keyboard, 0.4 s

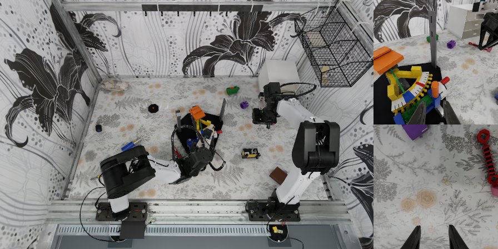R 334 825 514, -4 97 26, 100 6 -6, 36. L 93 789 404, 43 30 85, 89 0 -45, 20. Camera 903, -1 86 52, 100 1 0

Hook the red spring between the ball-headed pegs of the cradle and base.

R> d23 r5 w8 i2 e25 l4 x1
